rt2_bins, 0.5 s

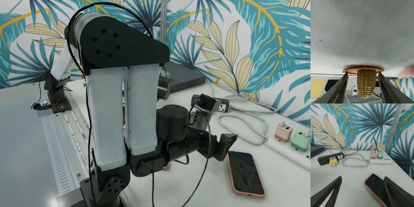R 324 -325 116, 100 2 -7, 2 -100 1, 93. L 161 -83 19, -47 -20 -86, 41 -91 -1, 65. Camera -59 -598 432, 48 74 -48, 84 -54 0

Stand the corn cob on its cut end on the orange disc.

0 132 134 125 119 149 135 0 136 132 164 127 127 127 75
